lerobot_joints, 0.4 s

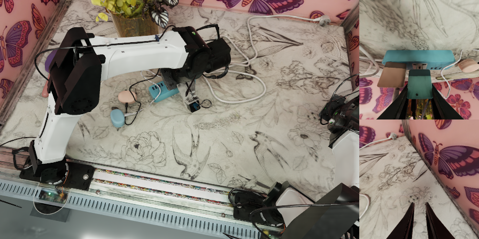R joints -28 61 32 -12 1 0, 281 -450 121, 67 -35 -65, -46 -89 0, 24. L joints -52 127 106 -71 -33 89, 333 27 84, 42 34 -84, -62 78 1, 40. Camera -102 -69 700, 43 7 -90, 17 -98 0
{"right_j1.pos": -27.5, "right_j2.pos": 61.3, "right_j3.pos": 32.2, "right_j4.pos": -11.8, "right_j5.pos": 0.7, "right_j6.pos": -0.2, "right_grip.pos": 25, "left_j1.pos": -52.4, "left_j2.pos": 126.8, "left_j3.pos": 106.1, "left_j4.pos": -71.1, "left_j5.pos": -32.8, "left_j6.pos": 89.0, "left_grip.pos": 43}

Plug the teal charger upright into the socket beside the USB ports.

{"right_j1.pos": -27.5, "right_j2.pos": 61.3, "right_j3.pos": 32.2, "right_j4.pos": -11.8, "right_j5.pos": 0.7, "right_j6.pos": -0.2, "right_grip.pos": 26, "left_j1.pos": -52.3, "left_j2.pos": 127.0, "left_j3.pos": 105.6, "left_j4.pos": -70.5, "left_j5.pos": -32.3, "left_j6.pos": 89.1, "left_grip.pos": 0}
